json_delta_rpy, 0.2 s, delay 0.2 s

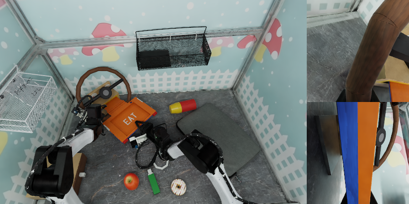R 439 94 94, 70 72 -4, 3 3 100, 13. L 490 343 120, 74 41 -54, 67 -57 48, 24. Camera -50 1 861, 64 0 -77, -4 -100 -3

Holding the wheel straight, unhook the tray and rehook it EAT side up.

{"right": {"position": {"x": -0.5, "y": 0.5, "z": -1.2}, "rotation": {"roll": -0.2, "pitch": 0.1, "yaw": 0.1}, "grip": 0.56}, "left": {"position": {"x": -0.7, "y": 0.1, "z": -1.3}, "rotation": {"roll": -0.7, "pitch": 0.0, "yaw": 0.4}, "grip": 0.67}}
